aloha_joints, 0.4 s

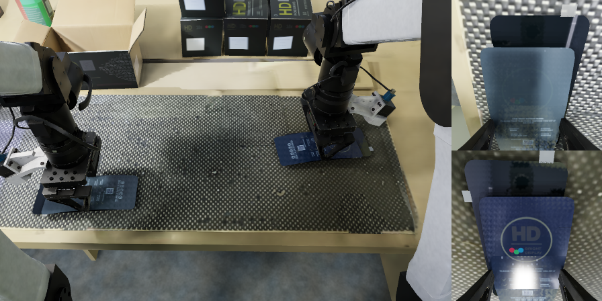R joints 11 115 79 -56 0 93, 350 -164 25, -4 -1 -100, -99 -14 4, 70. L joints 6 93 51 -52 1 -89, 239 254 27, -7 -1 -100, 99 8 -7, 71. Camera -90 2 559, 61 2 -79, 2 -100 -1
[0.098, 1.624, 0.885, -0.900, 0.009, -1.555, 0.75, 0.185, 2.011, 1.376, -0.972, 0.004, 1.616, 0.74]

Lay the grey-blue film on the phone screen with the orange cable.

[0.102, 1.583, 0.886, -0.891, 0.005, -1.547, 0.71, 0.180, 1.999, 1.399, -0.981, -0.001, 1.622, 0.72]
